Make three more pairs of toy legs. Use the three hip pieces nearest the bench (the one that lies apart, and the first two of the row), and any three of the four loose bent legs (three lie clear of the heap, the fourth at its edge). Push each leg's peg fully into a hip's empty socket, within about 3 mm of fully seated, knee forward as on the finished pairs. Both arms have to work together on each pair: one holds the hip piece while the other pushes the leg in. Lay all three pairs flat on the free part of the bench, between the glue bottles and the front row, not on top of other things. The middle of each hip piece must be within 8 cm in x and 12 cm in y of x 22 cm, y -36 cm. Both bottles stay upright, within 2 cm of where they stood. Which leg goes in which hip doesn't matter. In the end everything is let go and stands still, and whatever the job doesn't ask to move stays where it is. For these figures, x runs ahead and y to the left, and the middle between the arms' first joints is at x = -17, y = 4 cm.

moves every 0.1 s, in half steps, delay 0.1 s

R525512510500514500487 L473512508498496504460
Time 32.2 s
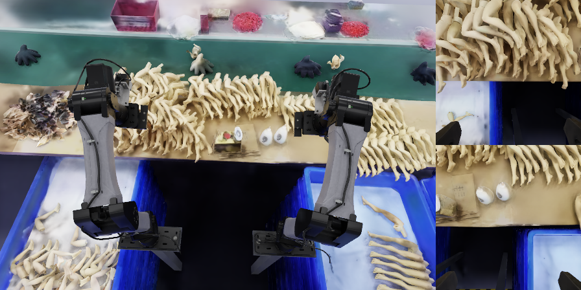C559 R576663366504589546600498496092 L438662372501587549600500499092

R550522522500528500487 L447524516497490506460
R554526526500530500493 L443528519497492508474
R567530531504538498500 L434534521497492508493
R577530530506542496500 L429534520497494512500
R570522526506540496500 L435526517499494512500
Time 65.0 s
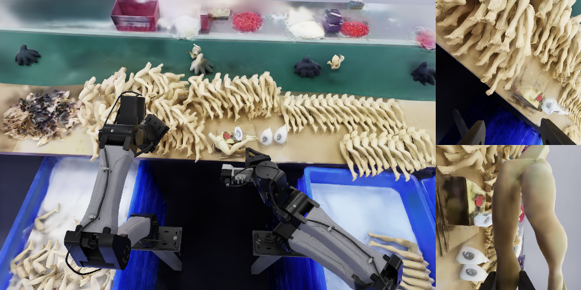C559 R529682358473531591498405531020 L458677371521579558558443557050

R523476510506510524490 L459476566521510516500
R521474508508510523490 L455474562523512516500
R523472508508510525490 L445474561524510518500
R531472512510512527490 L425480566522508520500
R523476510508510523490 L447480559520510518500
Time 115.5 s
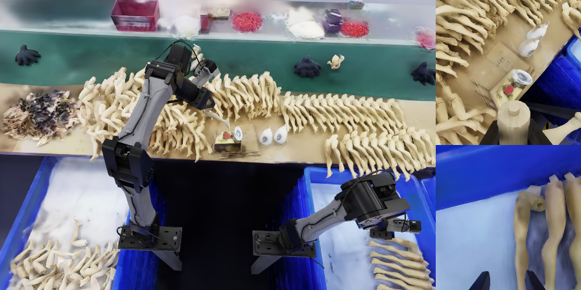C559 R663746309572569488475508403033 L499670396559577525567471431023

R517530483500506506500
R513524491500502504500
R512524497500502504500
R508522497
R506524498500500504500
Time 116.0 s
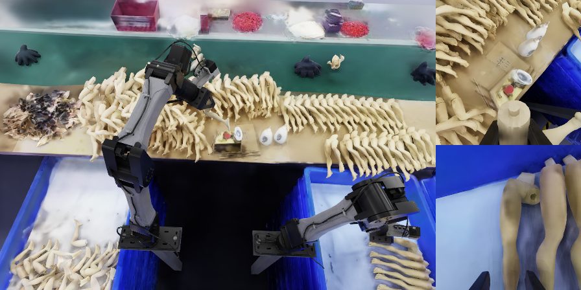C559 R664753306567573485472505404033 L499670396559577525567471431023

R506520498500500504500
R508520497
R508514497
R506512498500500502500
R510512499
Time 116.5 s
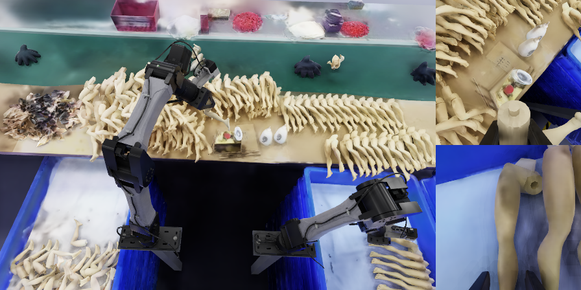C559 R664757306564575484472504404033 L499670396559577525567471431023

R510514499500500502500
R506518500
R506514498
R506508498
R506504500
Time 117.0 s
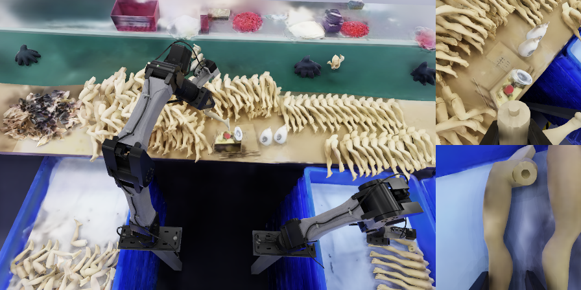C559 R664760306563576484472503404033 L499670396559577525567471431023

R508500499
R508500499
R508500499
R506500500
R506500500
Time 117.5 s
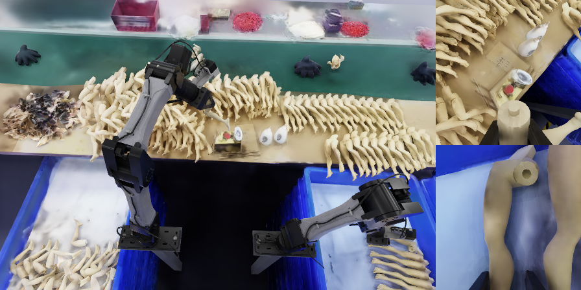C559 R664760306563576484472502404033 L499670396559577525567471431023

R504500500
hold
hold
hold
hold
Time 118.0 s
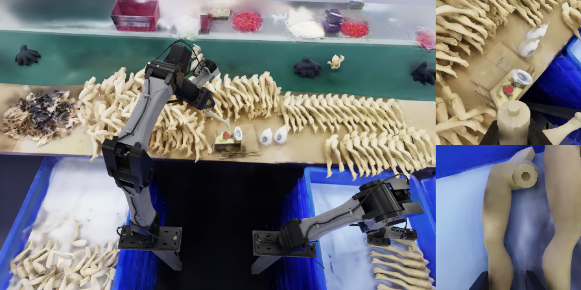C559 R665760306563576484472503404033 L499670396559577525567471431023

R500500502502500500466
R500500500500500500466
R500500500500500500480
R500500500500500500480
R500500502500500500480
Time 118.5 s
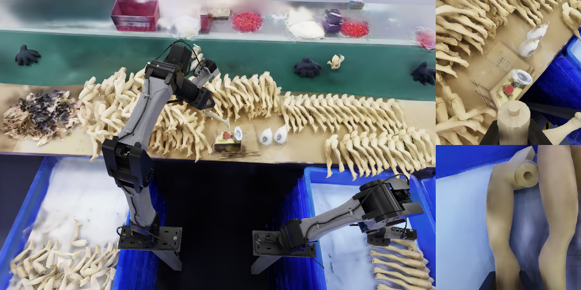C559 R665760306563576484472503404020 L499670396559577525567471431023

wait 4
R499498508 L508484475494488497490
R499498516502496500490 L518468452487476491490
R499498514 L516466453487476493490
R500498520500494500490 L518454446487470489490
R498496528500494500490 L513456443483462487490
R497494534502492498490 L513462433479456486490
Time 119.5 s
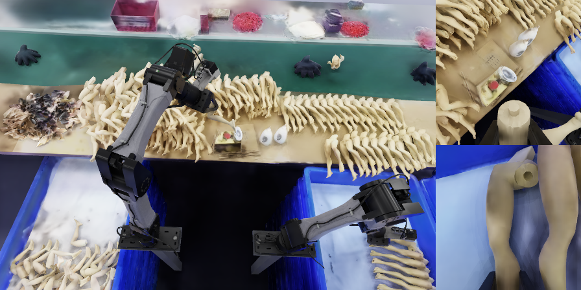C559 R665760306563576484472503404020 L501665387559576527572464441023

R497490536502490498490 L512456429479454484490
R495462535502490494490 L507458439480454482490
R493434535503488488490 L504464450480456482490
R491418533503488486490 L501478464483462485490
R491400535499484488490 L502482472485464485490
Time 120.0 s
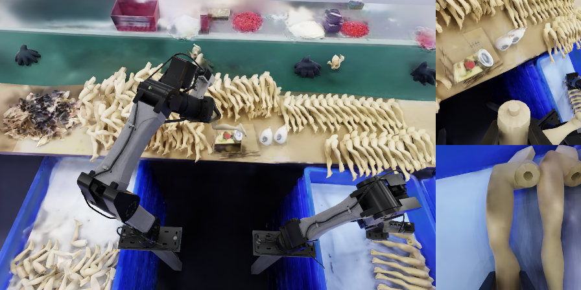C559 R664757312566574488478504403020 L503657372560574531579451464023

R491400537496480494490 L500482472485466487490
R483406538490474503490 L500478470487468485490
R478436528491478507490 L501478482493474489490
R476436528489478507490 L498484480491474487490
R475428532489476507490 L498486478491474487490
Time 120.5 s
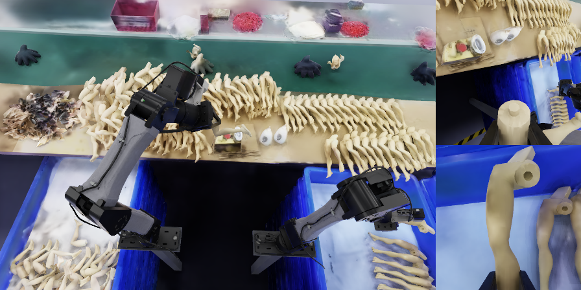C559 R665741317571570493487503401020 L503654364560572534579442482023

R475406538486472503490 L498484472489472485490
R485414533490476501490 L501480482495476486490
R477420536490474499490 L499480484495476484490
R463430541488470501490 L497484482493474485490
R454426550486466499490 L496482478491472483490
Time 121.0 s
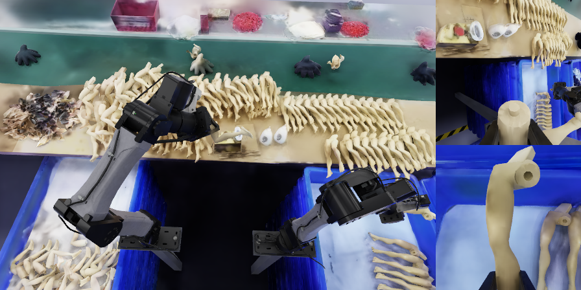C559 R662728322571570498500496400020 L502652356561571536576435497023

R453420562488462495490 L496476474490470479490
R453426568489460491490 L492474473488466477490
R459438564491464491490 L492480479490468479490
R455444564491462489490 L492480481488468477490
R449446566491462487490 L493482483488468475490
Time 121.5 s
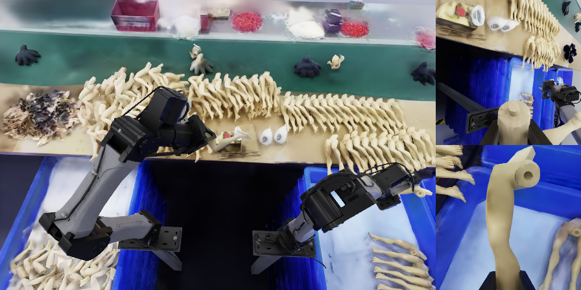C559 R655717333573568509522489403020 L500649347563567538568428514023

R451450560493464487490 L495482488488470477490
R445452559493464487490 L493480487490470475490
R438458553491464487490 L491478487488470473490
R438468547491466489490 L491482491490472477490
R431470546491464489490 L491480491490472475490
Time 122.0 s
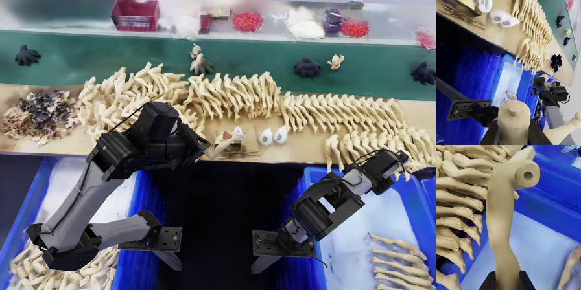C559 R648708347575561523542483411020 L497648339565564541555423532023

R429470544491464487490 L491484489488472473490
R433472538493468489490 L493484493488474475490
R429468540493466487490 L498482504494478480490
R425468538493464485490 L505482516499484488490
R430474532493468487490 L508486519503488492490
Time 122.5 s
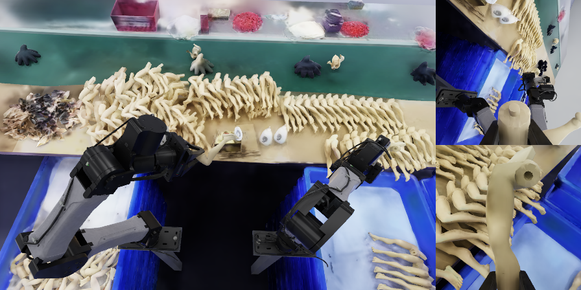C559 R638701357574556537558475422020 L493647334568560543541421544023

R426472530493466485490 L510486521505492494490
R424472530493466483490 L512486519506494496490
R428476524495468484490 L512486519508494495490
R426474522495468482490 L509488517506496496490
R423474520495466482490 L509492513504498498490
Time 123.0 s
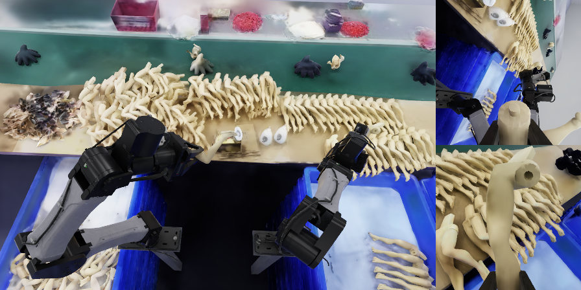C559 R626695365570550552570467437020 L493646334568558546538419545023

R429478518495470484490 L507498509
R425476514497468482490 L504500506
R421476512496466480490
R426480508497470482490
R424476506498468480490
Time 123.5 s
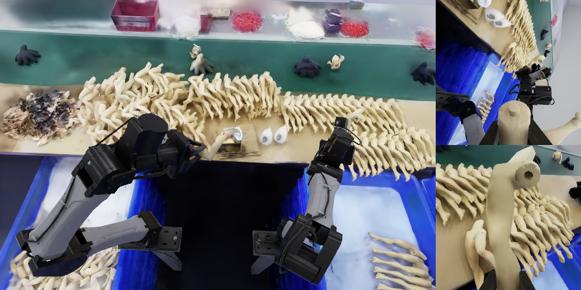C559 R612690371562543565578458453020 L495645336568557546537419545023

R420478505498468480490
R430484500499472482490
R426480498500470480490 L498498498
R423480496500468478490
R431484494501472482490
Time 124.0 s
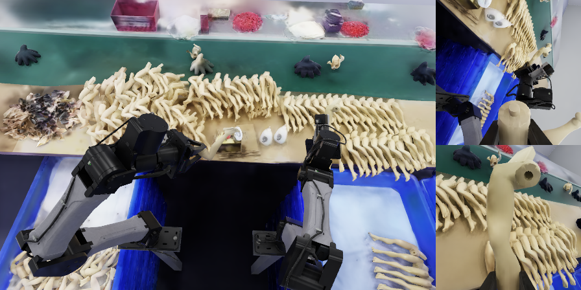C559 R598684375552536578581449470020 L495645336568557547537419545023

R429482492502470480490
R425486490502468478490 L500498496
R433492489501472482490 L500498496
R429492492500470480490 L498498496
R423492494498468478490
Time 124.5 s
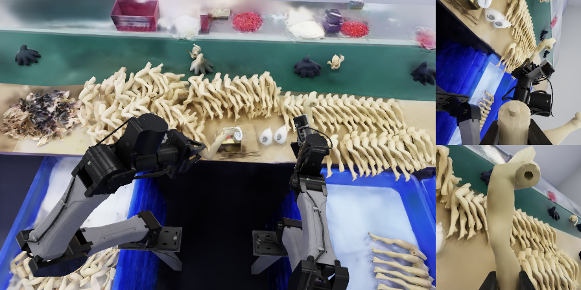C559 R585680375539529588579440485020 L495645336568557547537419545023

R435498493499472482490 L498498496
R433498493498470480490
R429500494496468476490
R437502493496474480490
R429502490498470480490
